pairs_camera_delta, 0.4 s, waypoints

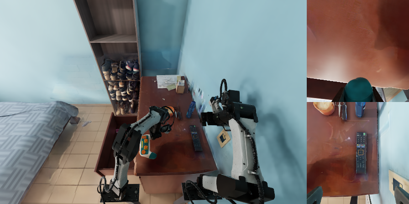R 311 106 642, -1 30 95, 100 2 1, 94. L -3 240 808, -15 72 68, 25 69 -67, 33. Camera 839, 0 -70 -72

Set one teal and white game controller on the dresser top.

R: position x=+0 y=+0 z=+0 | L: position x=+30 y=+5 z=+37 rotation rx=+3.8 ry=+0.7 rz=-1.3 grip=-33
